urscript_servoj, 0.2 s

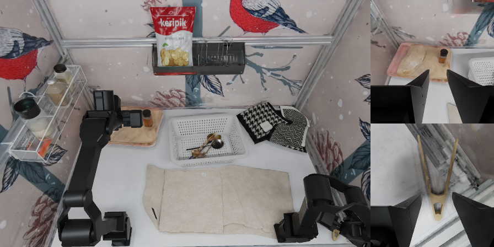R joints -102 76 31 -38 -18 -65, 10 -510 22, 28 -18 -94, -59 -81 -2, 49. L joints 0 70 75 -44 -1 0, 354 309 293, 77 2 -64, 2 -100 -1, 28. Camera -199 71 899, 65 -1 -76, -2 -100 0
servoj([-1.7863, 1.3210, 0.5356, -0.6648, -0.3190, -1.1392]) # right
rq_move(108) # right
servoj([0.0000, 1.2231, 1.3018, -0.7721, -0.0178, -0.0060]) # left
rq_move(171) # left

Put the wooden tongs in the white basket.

servoj([-1.7864, 1.3260, 0.5303, -0.6543, -0.3148, -1.1365]) # right
rq_move(109) # right
